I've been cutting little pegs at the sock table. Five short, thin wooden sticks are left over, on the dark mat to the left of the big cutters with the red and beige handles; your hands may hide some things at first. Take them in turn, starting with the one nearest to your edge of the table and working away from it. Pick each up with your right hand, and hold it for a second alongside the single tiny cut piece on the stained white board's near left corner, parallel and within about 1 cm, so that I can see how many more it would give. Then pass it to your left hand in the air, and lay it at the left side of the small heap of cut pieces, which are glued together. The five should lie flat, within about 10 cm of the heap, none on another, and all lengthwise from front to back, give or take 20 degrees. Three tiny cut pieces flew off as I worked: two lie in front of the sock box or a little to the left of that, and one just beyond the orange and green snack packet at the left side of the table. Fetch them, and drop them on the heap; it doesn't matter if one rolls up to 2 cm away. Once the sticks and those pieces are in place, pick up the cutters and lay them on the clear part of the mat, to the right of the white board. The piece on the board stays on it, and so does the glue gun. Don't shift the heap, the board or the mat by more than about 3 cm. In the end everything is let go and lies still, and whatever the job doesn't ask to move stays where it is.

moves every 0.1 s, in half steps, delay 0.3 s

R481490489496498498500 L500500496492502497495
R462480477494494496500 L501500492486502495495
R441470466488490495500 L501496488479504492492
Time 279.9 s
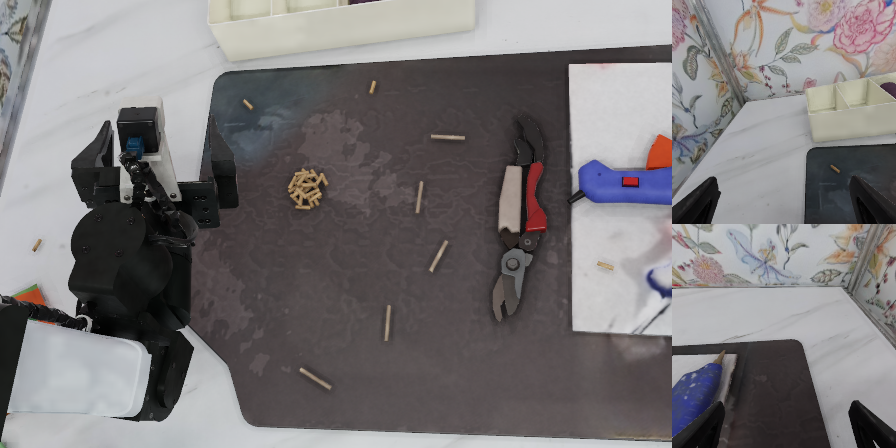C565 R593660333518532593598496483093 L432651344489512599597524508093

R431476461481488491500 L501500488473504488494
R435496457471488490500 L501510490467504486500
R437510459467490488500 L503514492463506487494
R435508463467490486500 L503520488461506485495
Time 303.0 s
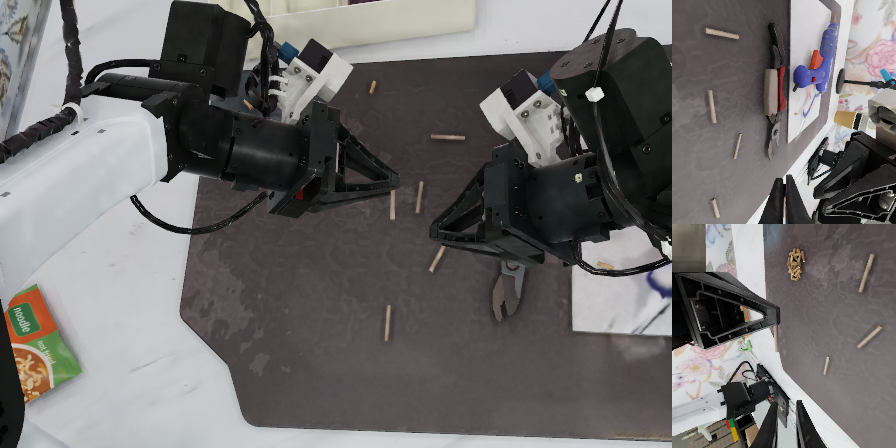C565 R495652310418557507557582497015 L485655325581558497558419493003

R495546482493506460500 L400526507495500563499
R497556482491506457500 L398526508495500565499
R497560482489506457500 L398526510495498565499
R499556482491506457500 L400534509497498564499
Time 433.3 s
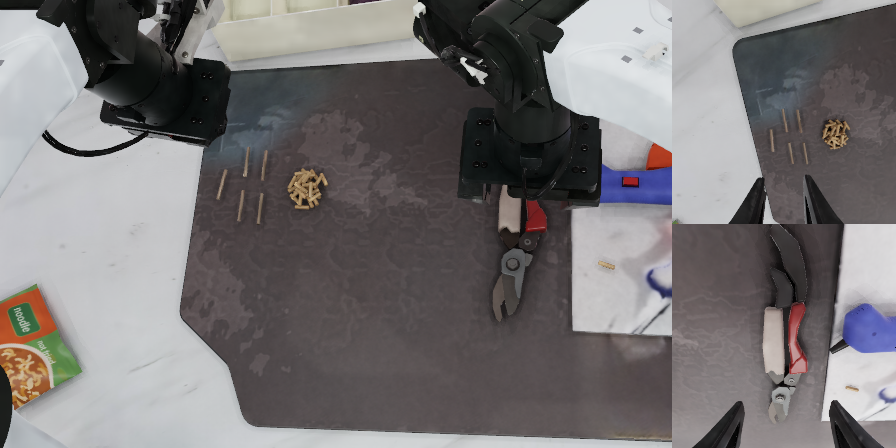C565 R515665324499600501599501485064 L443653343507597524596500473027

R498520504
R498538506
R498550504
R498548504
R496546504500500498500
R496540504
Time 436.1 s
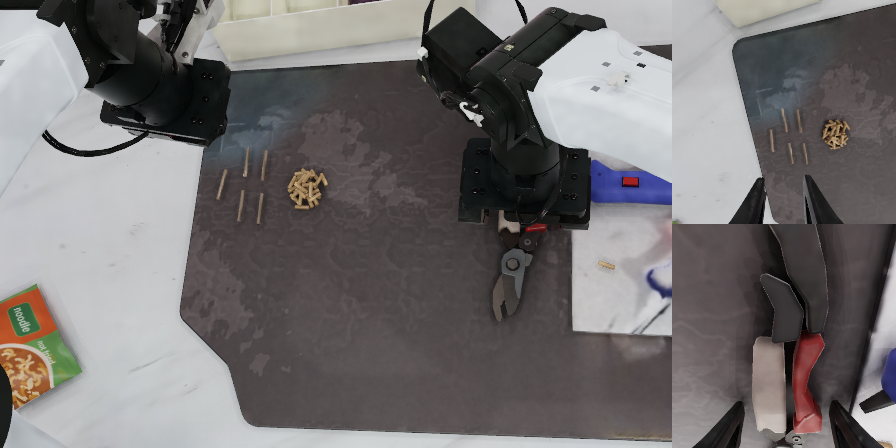C565 R514679324500600501599501485064 L443653343507597524596500473027

R498498498500500500460
R498498500500500500460
R500498500500500500460
R500480500
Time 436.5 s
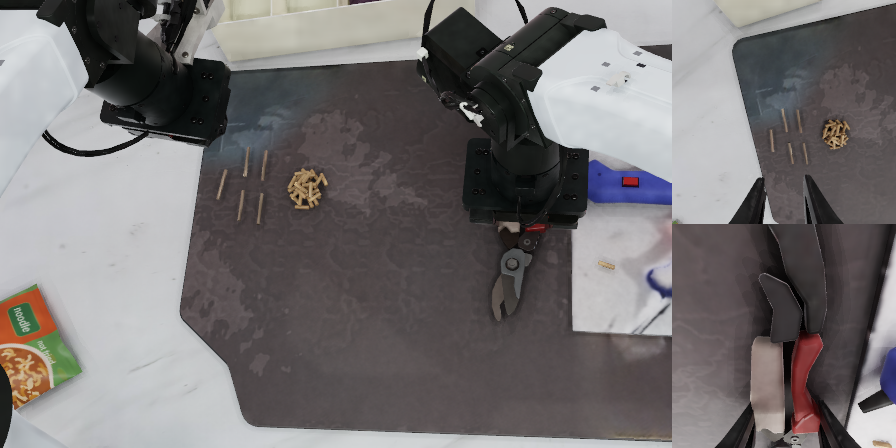C565 R514679324500600501599500485044 L443653343507597524596500473027

R500460500
R504428500
R508398501
R536378501
R566370495502498502490
R592386491
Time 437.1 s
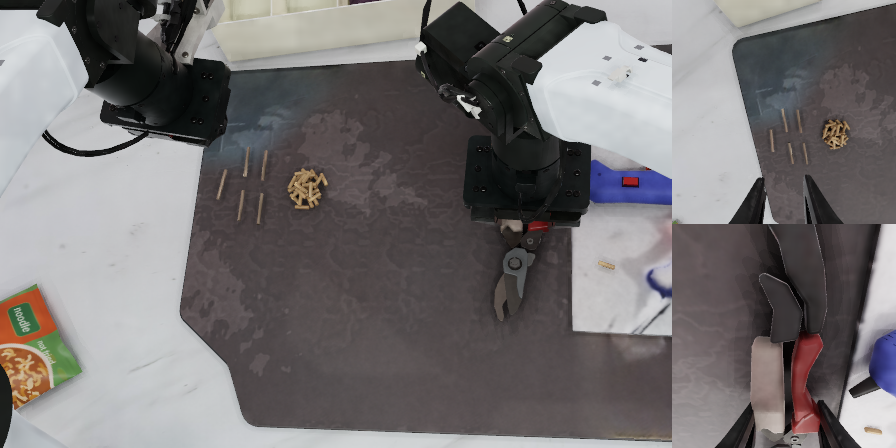C565 R515676324501600499599499485044 L443653343507597524596500473027

R598404493506494506490
R593430487506490506490
R561456483504488504490
R557468490506488504490
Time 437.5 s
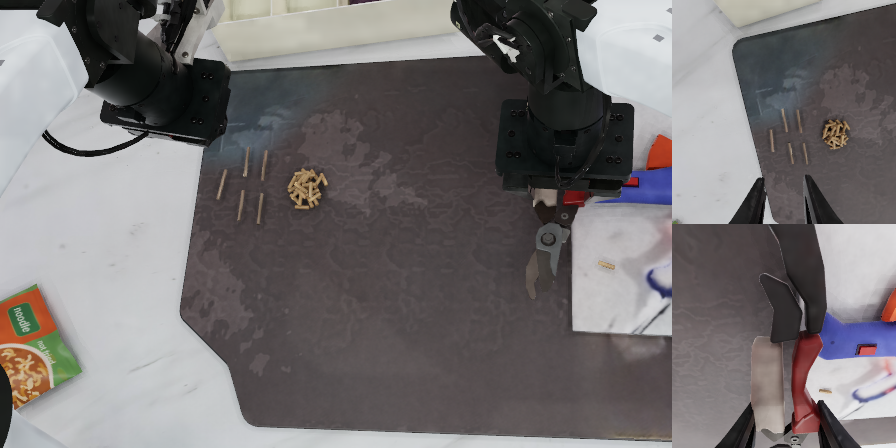C565 R524664325502600498598498482044 L443653343507597524596500473027

R564472493508490503490
R578468492508490505490
R558462502513492507490
R559462506515490507490
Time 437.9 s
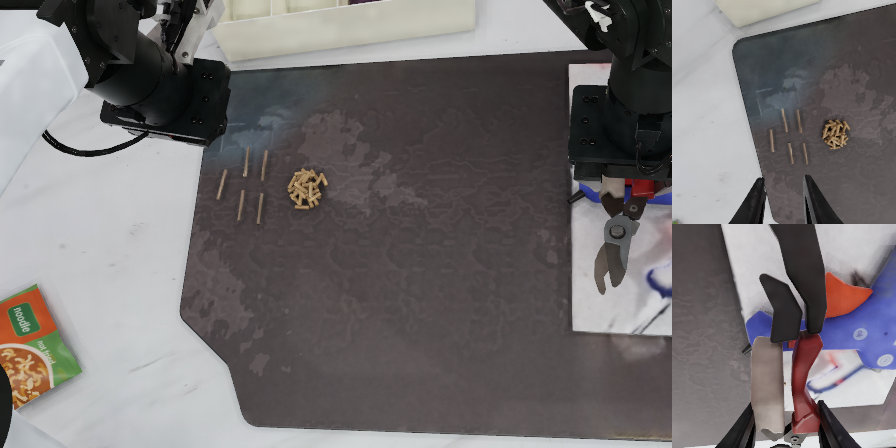C565 R537662322503600496599496483044 L443653343507597524596500473027

R560468504515488507490
R574472498512488505490
R556470504512490505490
R559470506512490505490
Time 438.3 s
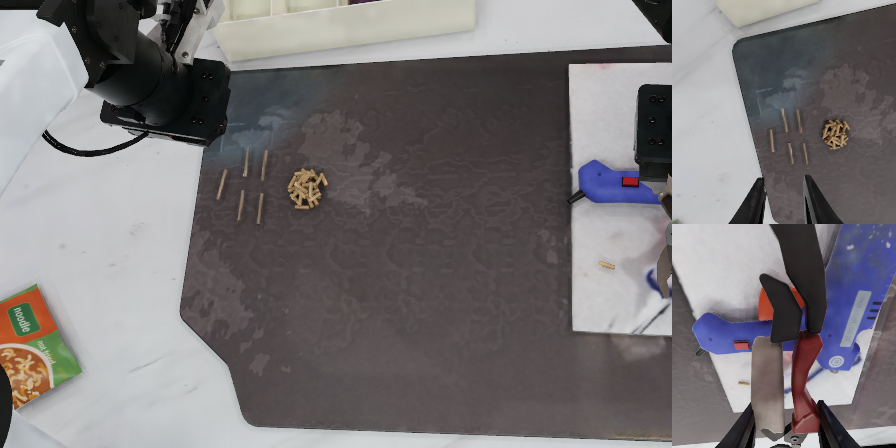C565 R549661321502600495599497484044 L443653343507597524596500473027

R562472503512488505490
R574474498512488503490
R558472500512490503490
R556476502512488503490
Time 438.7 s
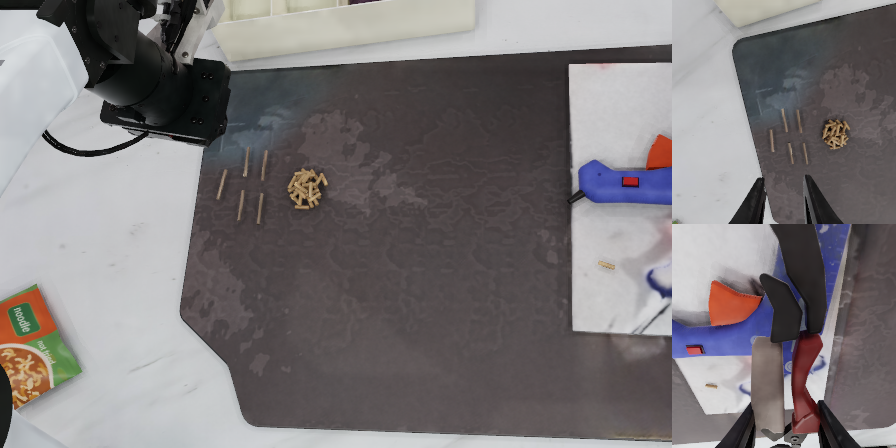C565 R560661321502600495599497484044 L443653343507597524596500473027

R562480501512486503490
R576484498512486503490
R558480502512490503490
R548496504514488501490
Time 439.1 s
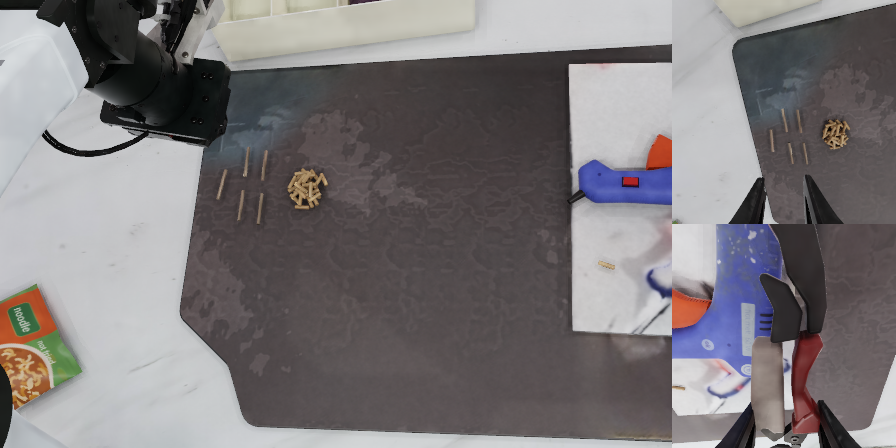C565 R571661319501600495599498484044 L443653343507597524596500473027

R542514505514486501490
R548526502512488501490
R539512509514490501490
R523514518516490501490
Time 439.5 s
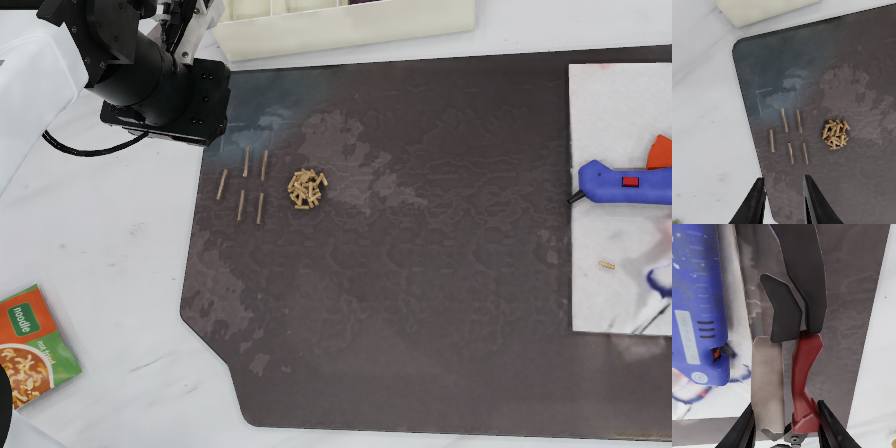C565 R582665318501600495599498486044 L443653343507597524596500473027

R509520519514490501490
R503526514512490501490
R505526512510492501490
R503522514508492501490
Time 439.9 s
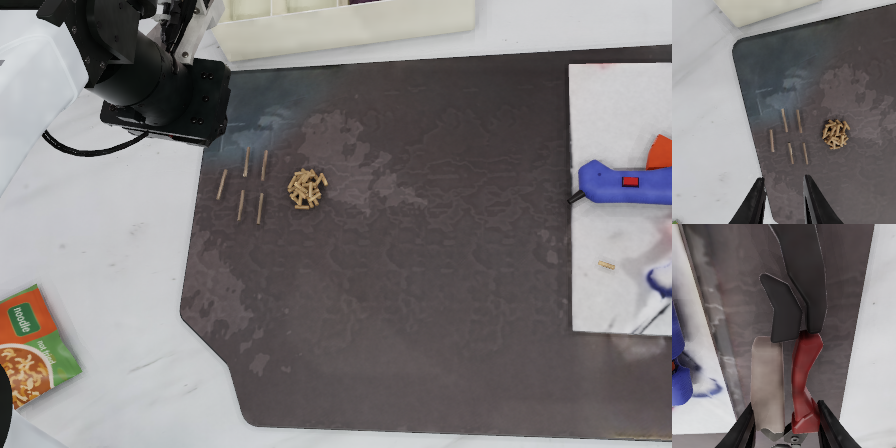C565 R588670317501600496599499486044 L443653343507597524596500473027

R503516514508494501490
R501512514508494501490
R499512510508496501490
R499512510506496502490
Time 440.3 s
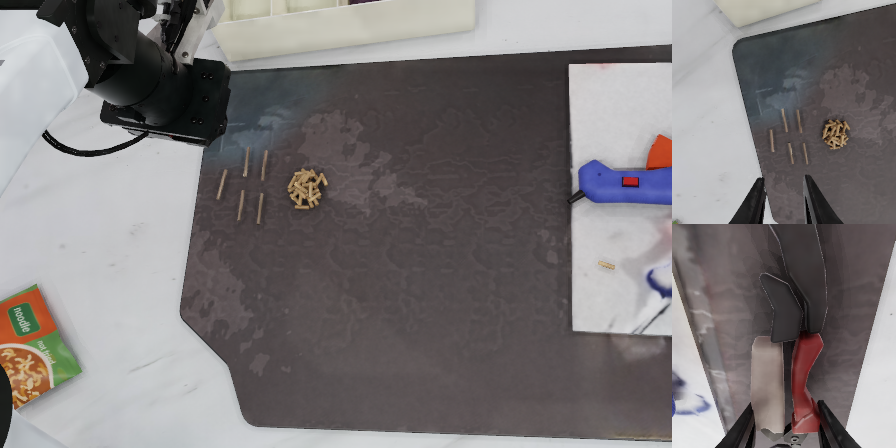C565 R588675317501600497599499488044 L443653343507597524596500473027

R499514508506496502490
R499510510506496502490
R499504508506496502490
R499500508506496502490
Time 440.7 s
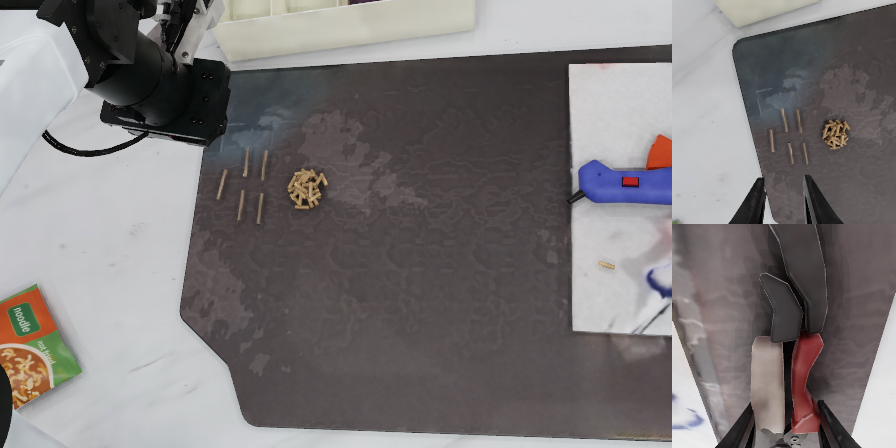C565 R589678318501600498599499489044 L443653343507597524596500473027

R498500504504496502490
R498500504504496502490
R498500506504496502490
R500500504
R500498504
R500498504
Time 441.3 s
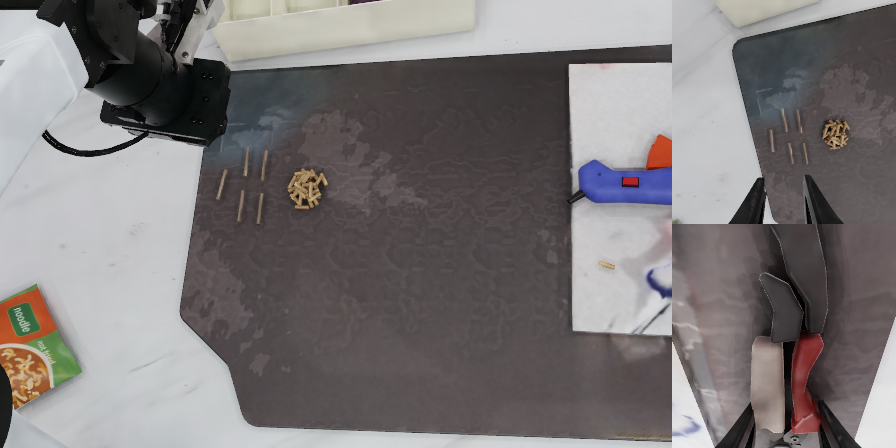C565 R589678318501600498599499489044 L443653343507597524596500473027

R498496504
R498496504
R498496504
R498496504
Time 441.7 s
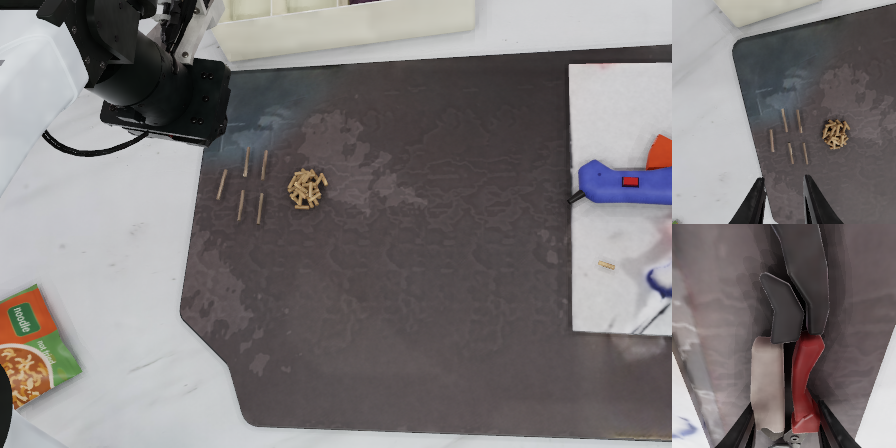C565 R589679318501600499600499490044 L443653343507597524596500473027

R498496504
R498496504
R498496504
R500496504
R500496504
R500496504
R498496504
R498496504
R500496504
hold
R502498496
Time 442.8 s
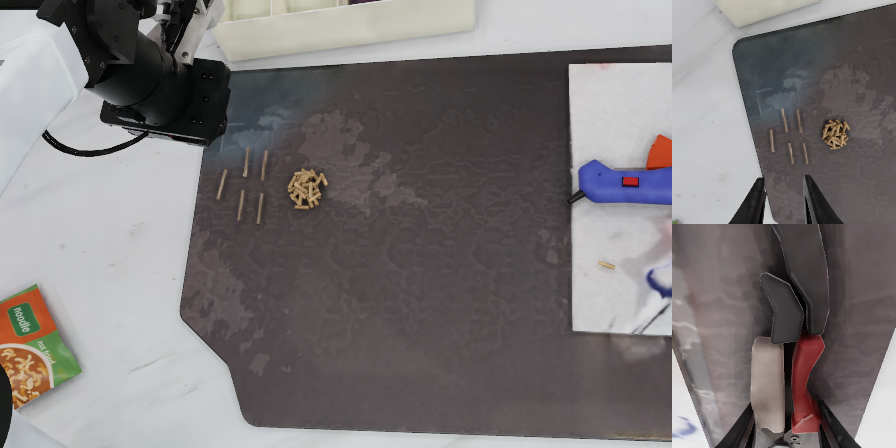C565 R589679318501600499600499491044 L443653343507597524596500473028

R502498494
R501498492
R500498494
R502498494498500500522
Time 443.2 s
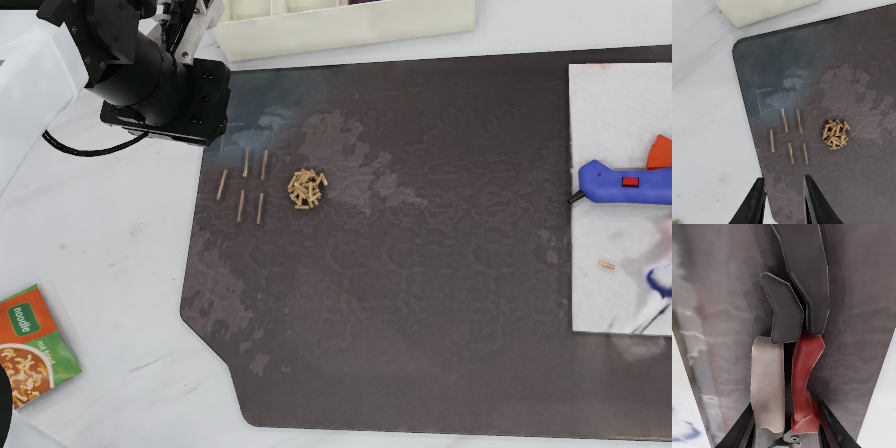C565 R589679319500600501600500491044 L443653343507597524596500473028

R501496492498500500522
R501480492498500500520
R499468490
R499446490
R502426496
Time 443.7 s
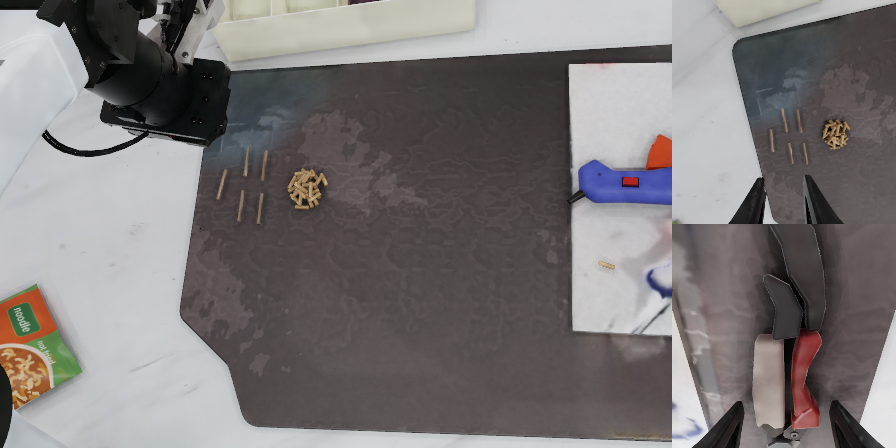C565 R589678319501600503600500491065 L443653343507597524596500473028

R502412496
R499408490492500501500
R499420482488500501500
R498434478488500501500
